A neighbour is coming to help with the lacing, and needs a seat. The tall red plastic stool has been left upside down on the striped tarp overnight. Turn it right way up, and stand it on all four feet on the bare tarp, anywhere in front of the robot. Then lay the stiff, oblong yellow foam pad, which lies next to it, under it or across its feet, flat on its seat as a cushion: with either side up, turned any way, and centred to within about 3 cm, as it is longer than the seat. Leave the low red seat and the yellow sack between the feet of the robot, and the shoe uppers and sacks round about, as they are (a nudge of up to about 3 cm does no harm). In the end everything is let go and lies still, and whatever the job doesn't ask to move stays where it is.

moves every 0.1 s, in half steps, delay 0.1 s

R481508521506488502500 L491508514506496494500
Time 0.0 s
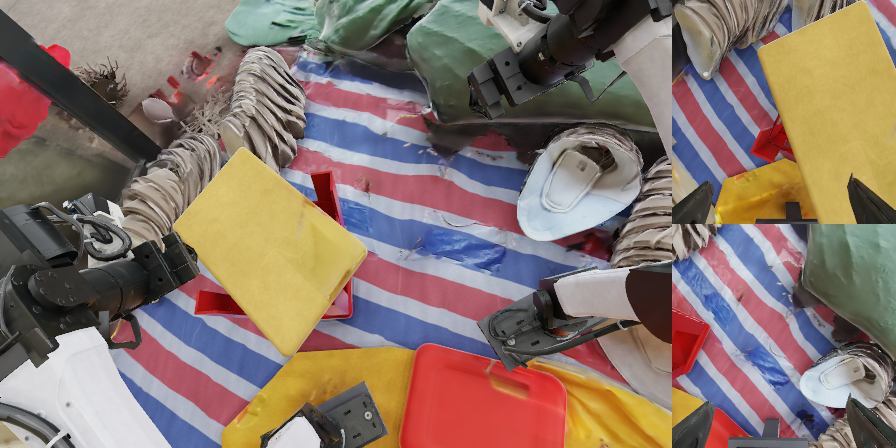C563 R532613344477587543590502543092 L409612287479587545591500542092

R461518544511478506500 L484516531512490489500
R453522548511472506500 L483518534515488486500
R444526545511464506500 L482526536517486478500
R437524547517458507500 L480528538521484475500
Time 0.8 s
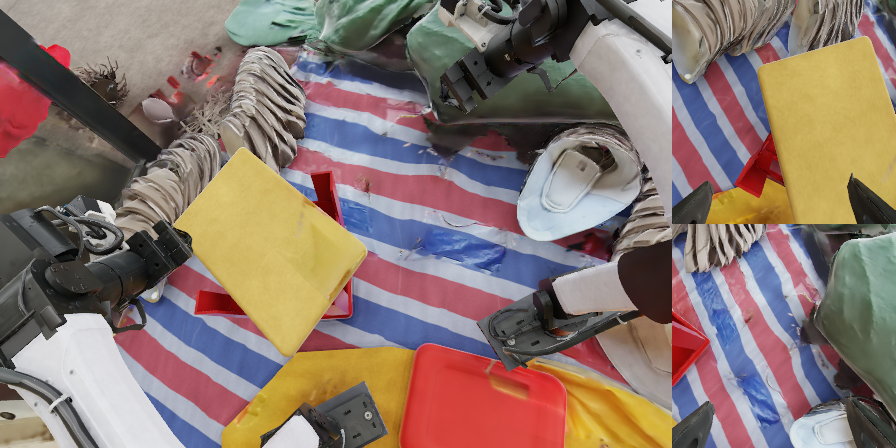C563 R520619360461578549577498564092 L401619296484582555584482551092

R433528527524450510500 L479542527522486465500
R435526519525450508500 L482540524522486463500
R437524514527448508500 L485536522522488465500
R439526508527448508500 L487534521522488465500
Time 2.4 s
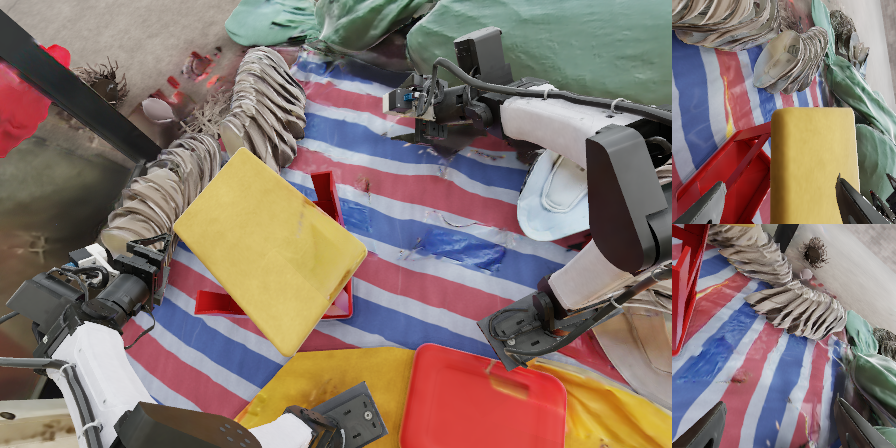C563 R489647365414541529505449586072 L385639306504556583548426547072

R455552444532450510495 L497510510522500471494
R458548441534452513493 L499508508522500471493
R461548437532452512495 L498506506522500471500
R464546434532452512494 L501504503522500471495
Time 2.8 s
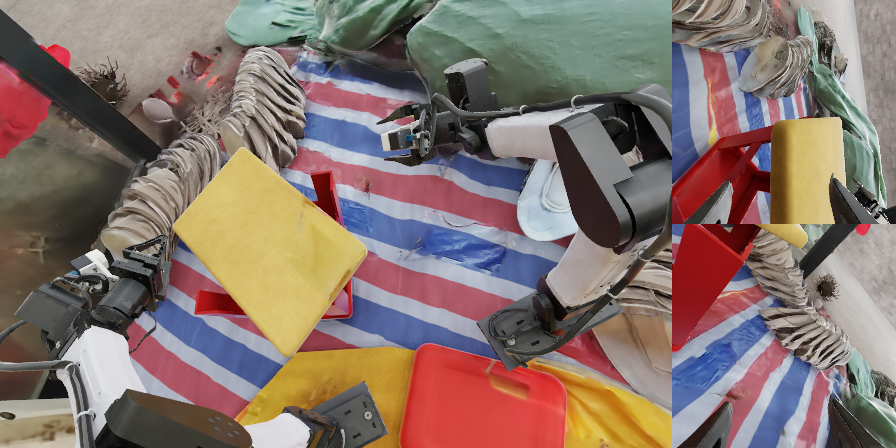C563 R483656358407533517490434575064 L383641308508546588540417540063

R467540433534454513500 L502506501520502471500
R470536430535454515500 L505504497520502471500
R472534430535456515500 L504504495520504471500
R474532431535458515500 L507504490520504469500
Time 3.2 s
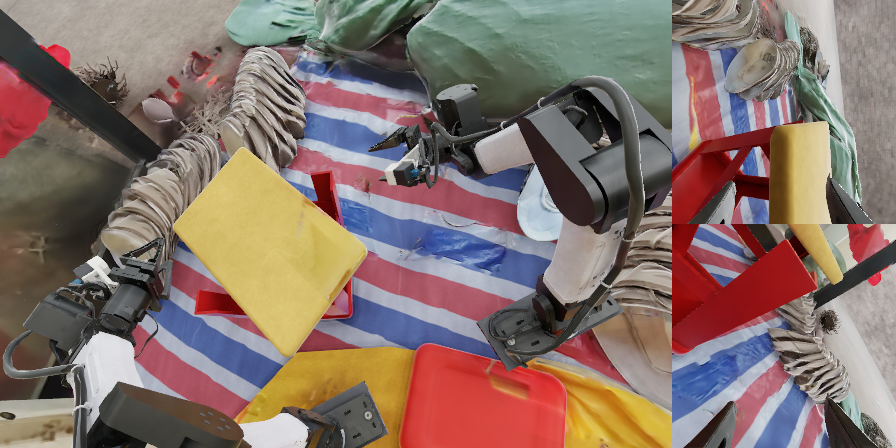C563 R478663350403525503481420558060 L382642308511536593531410532060

R476530430534458517500 L510504488520504469500
R478526430536460518500 L513504485519506468500
R479526428536460518500 L516504484519508468500
R479526426536460520500 L516504484518508470500
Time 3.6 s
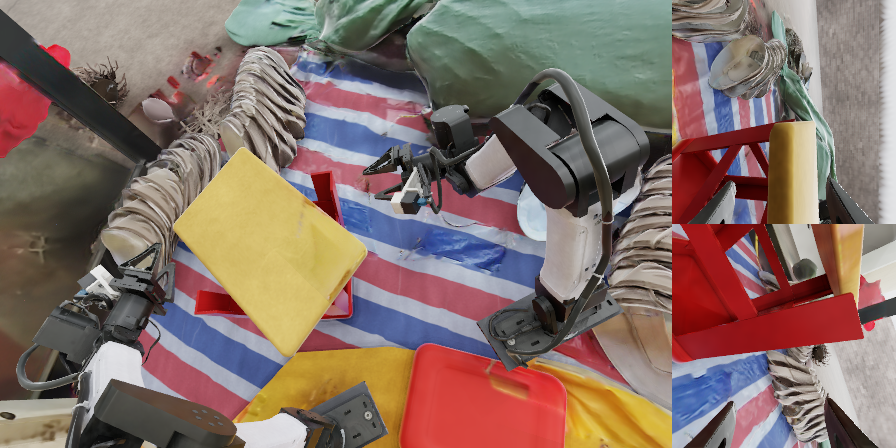C563 R475668341402518490479409536060 L382643306514526596522405522060

R479524426536462520500 L519506485516510469500
R477526421534462519500 L523508488514510469500
R474524423532464519500 L524508491512510470500
R481520441523472514500 L521506492507510473500
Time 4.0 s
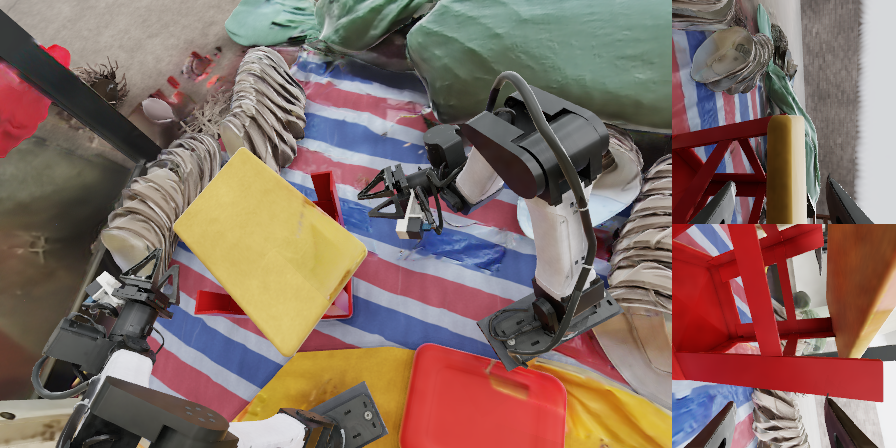C563 R470671330404511475485402513060 L384643305519516597514402514060

R482516450514480509500 L519506500503508476500
R480508458511486506500 L516504509503506484500
R477510459507488504500 L515506511502506486500
R481510469505492504500 L515510511500506485500
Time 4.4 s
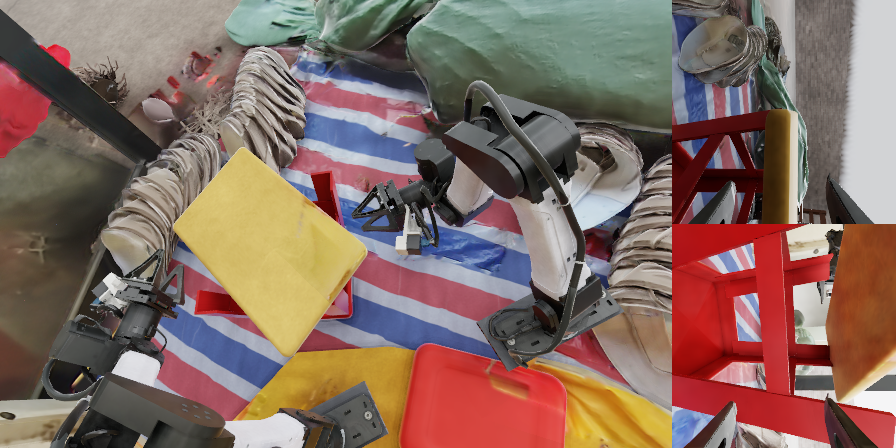C563 R467673323406509468489401504060 L385644305520513597508401512060

R484512476504494501500 L517510514500506487500
R485512481 L517508512499506489500
R486508483502496501500 L515506511501506492500
R486510483 L512506510500504494500
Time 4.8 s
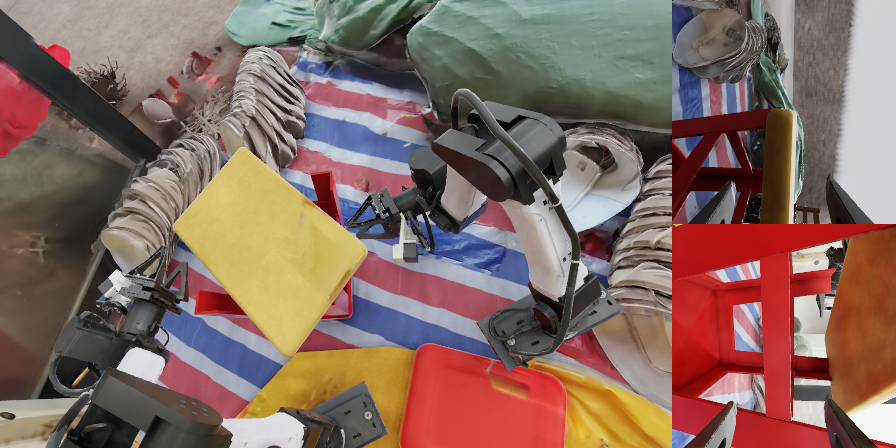C563 R465674320407509465490400501060 L386644307522512597505401511060

R486510485502498501500 L512508510501504492500
R488510486 L512508510500504494500
R492508491 L510510507499504491500
R495506494 L509508505498502493500
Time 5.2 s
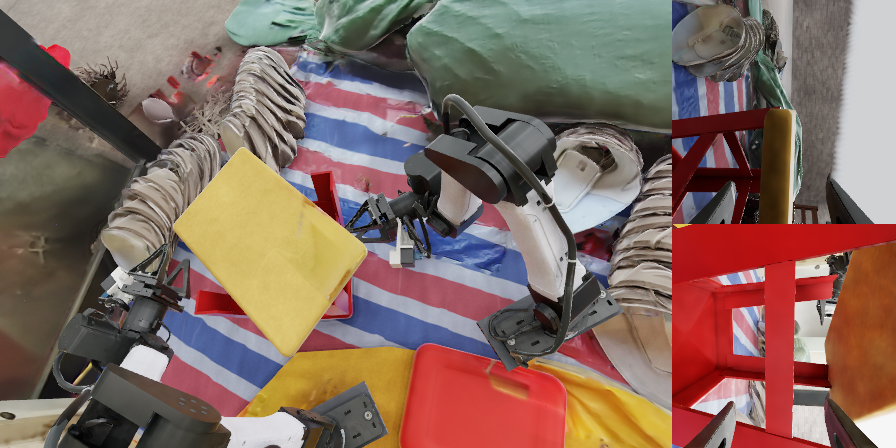C563 R463674318407509465491400498060 L387645308523511597504401511060

R497504495 L508506502
R497504495 L506506502
R497504495 L505504504
R497504495 L503504503
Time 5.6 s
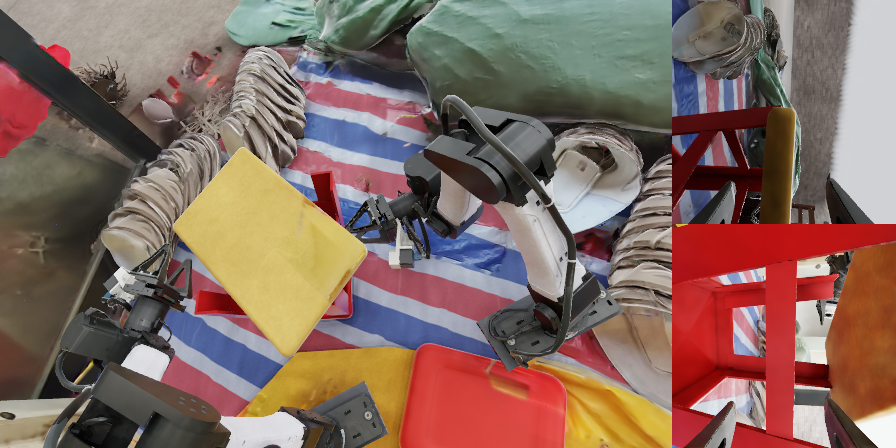C563 R463674318407509465491400498060 L387645308524511597502401511060

R499504497 L504504501
hold
hold
hold
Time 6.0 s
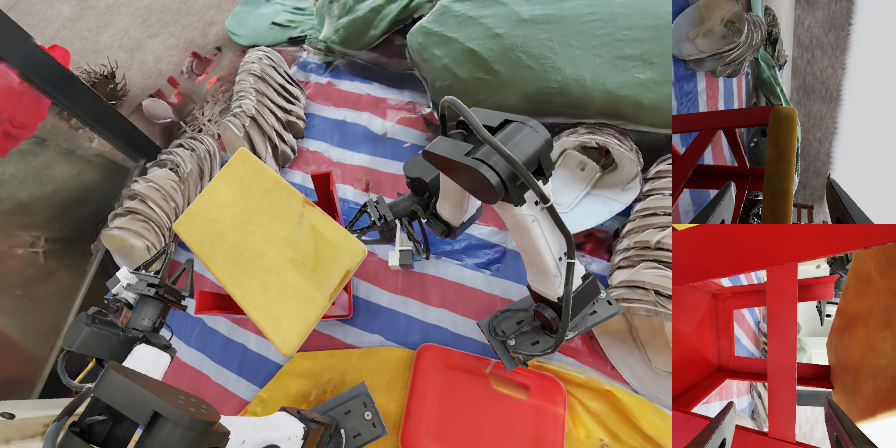C563 R463675318407509465490400500060 L388645308524511596501401511060

hold
R476500484502500501500 L505500523
R453502468 L511502543
R441504460 L515506557
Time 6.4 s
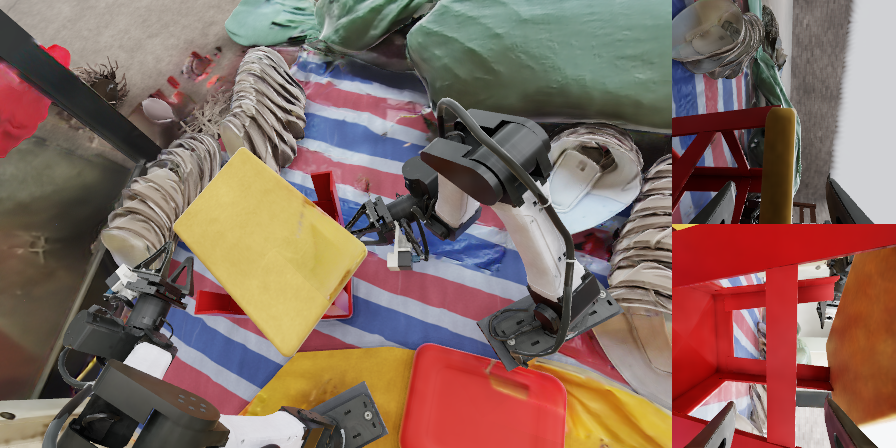C563 R460675314408509463491400498060 L389645311526510596505401509060

R443504469 L510510560497498495500
R454500487500506500500 L501508549497494495500
R463498499502508501500 L494502538497494495500
R473496506501506503500 L488492525499492497500
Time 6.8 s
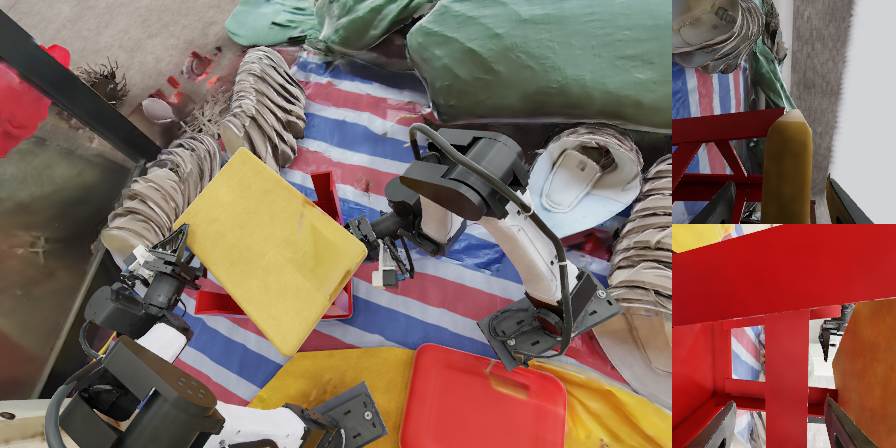C563 R453677308408510462489401500060 L393648319527511596501401511060

R479494508503506503500 L486488519499494502500
R484492510 L483484514503494505460
R489492509 L484482512503496505460
R491490510 L484484510503496505460
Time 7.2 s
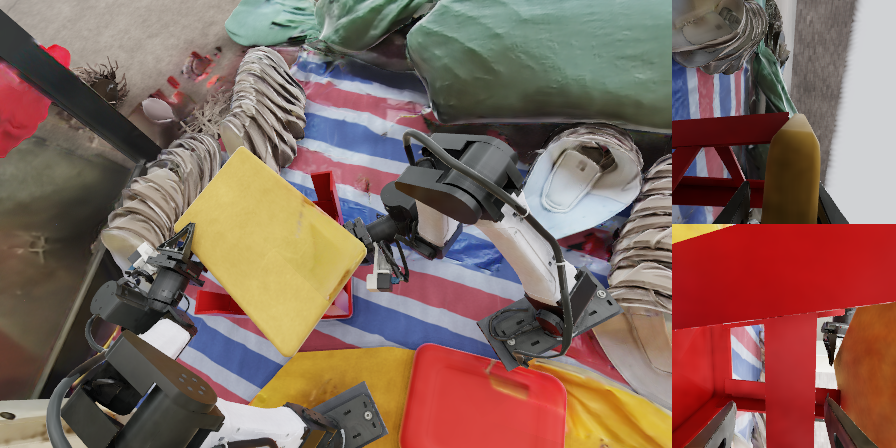C563 R451677308407510464489401500060 L393648321526511596501401512023

R491490510 L485488508501498503476
R491490508 L488498505498496499483
R494492506 L488500505498494499483
R497494503 L488500505498494499483
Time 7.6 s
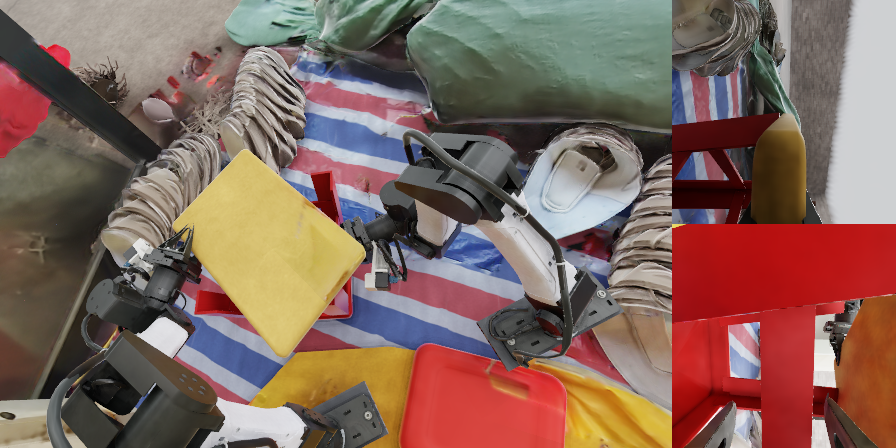C563 R451676309407510465490401499060 L393646321527510596503401510017

R497496501 L489476503
R497496501 L489452503
L476426503499488502490
L463404505501482504490
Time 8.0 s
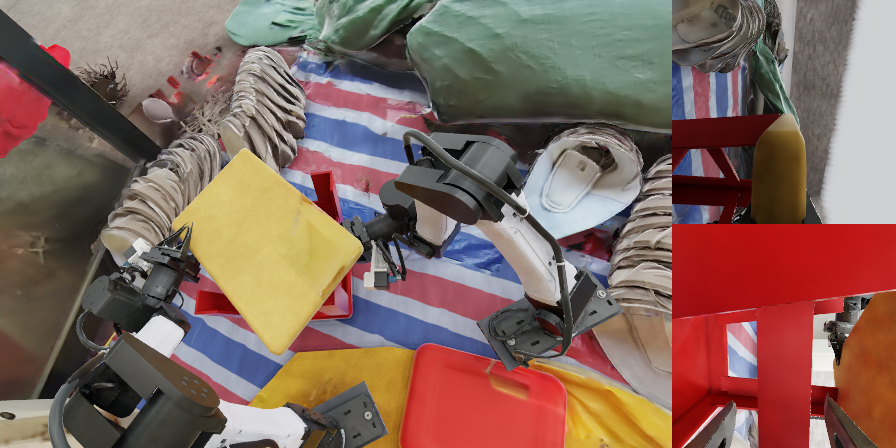C563 R450676309407510465490400499060 L392645322526513595497401515017

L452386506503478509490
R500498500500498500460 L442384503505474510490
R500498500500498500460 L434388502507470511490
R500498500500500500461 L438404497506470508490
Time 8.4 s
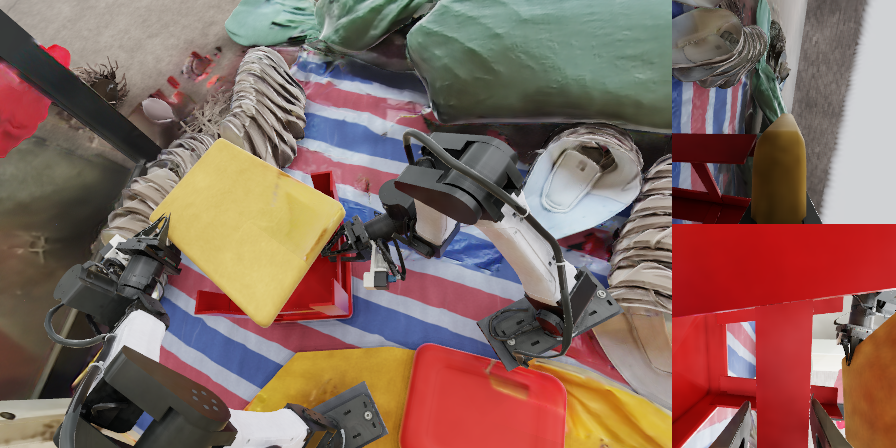C563 R450676309407509465491400498025 L384635324513517598494402518020

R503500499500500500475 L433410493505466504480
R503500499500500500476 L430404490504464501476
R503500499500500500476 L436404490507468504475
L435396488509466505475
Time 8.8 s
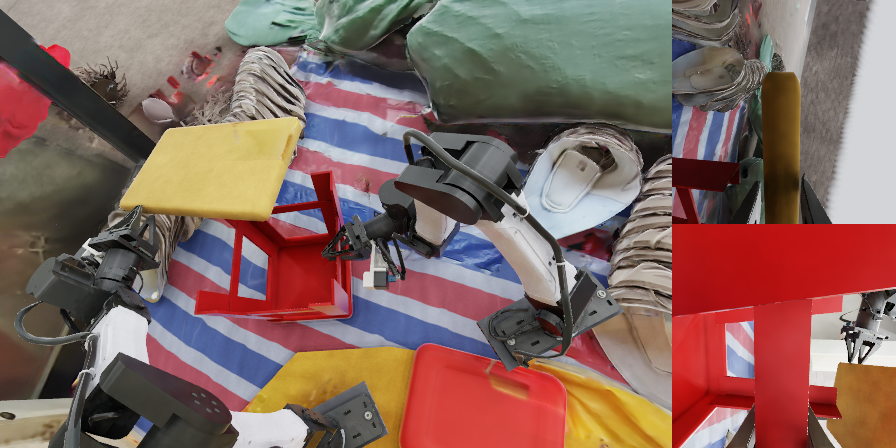C563 R450676309407509465491400498024 L373629325496521598486403521000

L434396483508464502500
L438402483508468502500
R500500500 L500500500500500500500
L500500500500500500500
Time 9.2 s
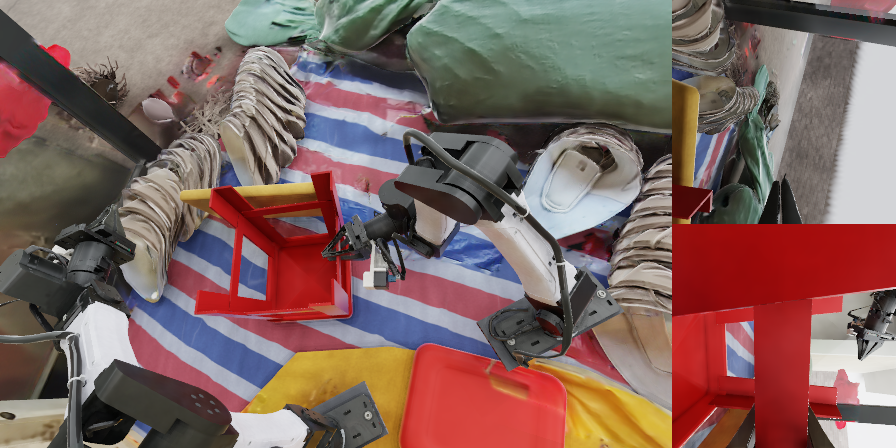C563 R450676309407509465491400498024 L364622324482523596481404519000

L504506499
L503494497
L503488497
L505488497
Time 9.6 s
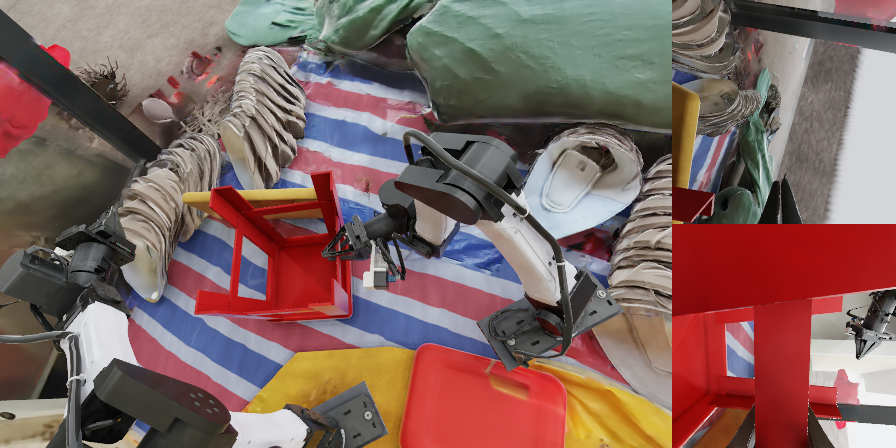C563 R450676309407509465491400498024 L364624324482524595479404521000

L504488499503504503500
L499506523488506505500
L494524546475508505500
L492516546480508510500
L498514546477512518500
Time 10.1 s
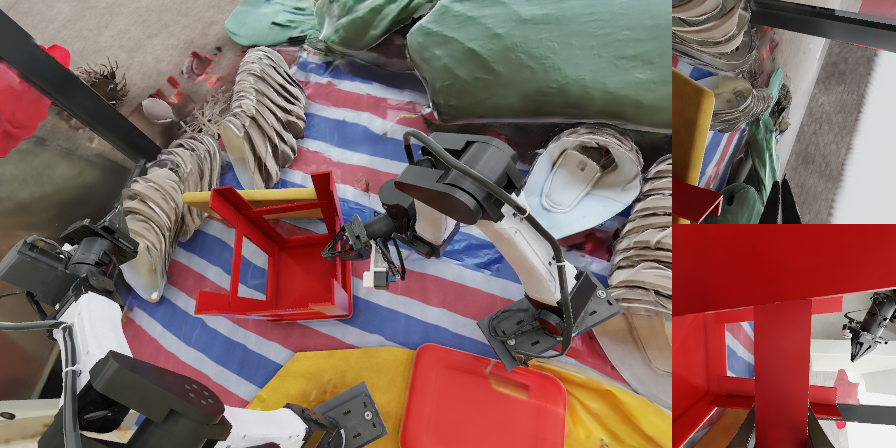C563 R450676309407509465491400498024 L364630329486536592475409532000

L503516543471514518500
L506520552468518521514
L510526556466522523510
L508532553464520520528
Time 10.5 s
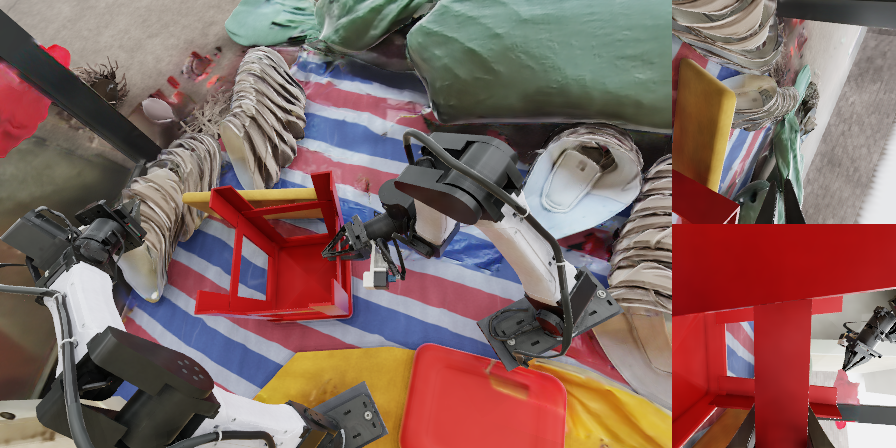C563 R450676309407509465491400498024 L367637335493555583478417552011

L506534554464520520521
L507538550462518520531
L510540547463516518521
L514540536462514520520
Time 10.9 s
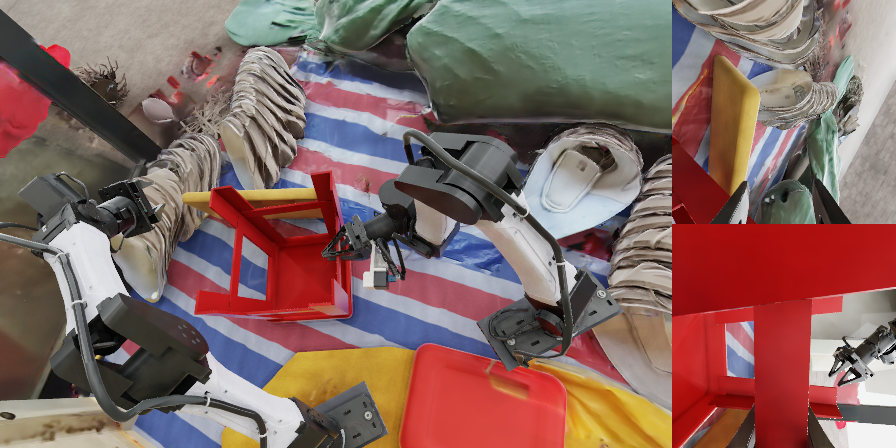C563 R450676309407509465491400498024 L370646342500573568486433573051

L515538526464514522511
L517536514463516524505
L517534507466516523500
L506522506477512520500
